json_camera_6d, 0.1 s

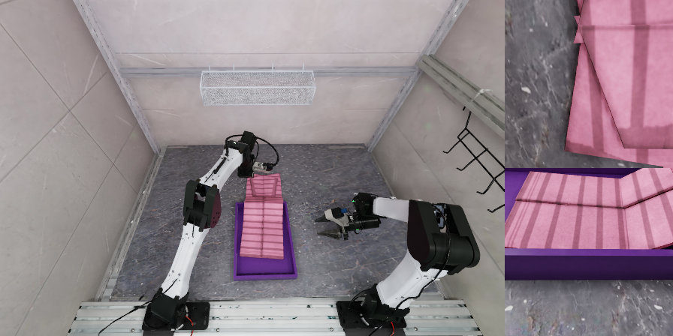R 250 221 761, -92 23 31, 1 -79 61, 47. L -14 17 951, 16 34 93, -8 94 -33, 50. Camera 801, 0 -64 -77
{"right": {"position": [0.250, 0.221, 0.761], "rotation": [-0.390, -0.569, -0.724, 0.011, -0.789, 0.615], "gripper": 0.047}, "left": {"position": [-0.014, 0.017, 0.951], "rotation": [0.983, 0.023, -0.180, -0.081, 0.941, -0.328], "gripper": 0.050}}

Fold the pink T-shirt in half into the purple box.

{"right": {"position": [0.253, 0.228, 0.747], "rotation": [-0.348, -0.604, -0.717, 0.028, -0.771, 0.636], "gripper": 0.048}, "left": {"position": [-0.012, 0.006, 0.964], "rotation": [0.988, 0.069, -0.135, -0.103, 0.961, -0.258], "gripper": 0.050}}
